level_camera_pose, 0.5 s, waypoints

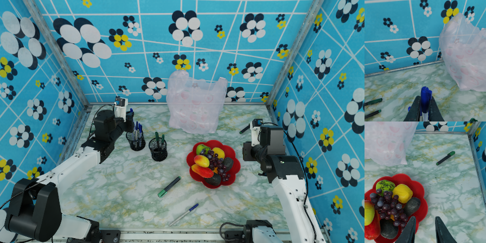R 259 644 398, 0 72 70, 100 0 0, 25. L -232 634 563, 25 29 92, 96 2 -27, 10. Camera 885, -1 77 63, 100 1 0
R565661349500572570600500500025 L442658391525529592596502473010

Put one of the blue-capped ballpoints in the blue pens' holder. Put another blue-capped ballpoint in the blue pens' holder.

L443673390524527593597502474000
